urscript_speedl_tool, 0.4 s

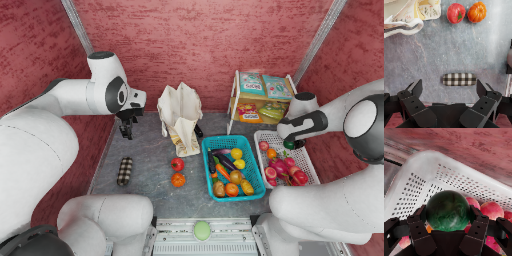R 546 734 510, 28 96 -2, 34 -12 -93, 63. L -243 552 445, 1 100 1, 3 1 -100, 85. Camera 870, 1 77 64, 100 -1 0

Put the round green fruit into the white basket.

speedl(in_tool([0.004, -0.012, 0.165, 0.02, -0.01, 0.02]), a=5) # right
rq_move(186) # right
speedl(in_tool([0.000, 0.000, 0.000, 0.00, 0.00, 0.00]), a=5) # left
rq_move(0) # left
